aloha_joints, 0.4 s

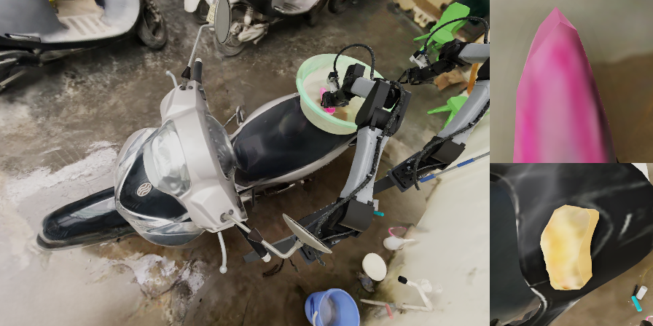R joints -53 133 99 -38 -11 -30, 331 -616 991, 33 -12 -94, -37 -93 -1, 86. L joints -47 160 124 -28 0 -26, 419 -218 900, 31 -33 -89, -39 -90 19, 48. Camera 96 627 1621, 27 -41 -87, -50 -83 23
[-0.819, 2.784, 2.171, -0.488, -0.009, -0.446, 0.51, -0.921, 2.320, 1.723, -0.670, -0.186, -0.517, 0.92]

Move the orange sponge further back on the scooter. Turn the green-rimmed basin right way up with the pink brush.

[-0.824, 2.826, 2.198, -0.473, -0.023, -0.455, 0.74, -0.917, 2.316, 1.715, -0.670, -0.167, -0.570, 0.93]
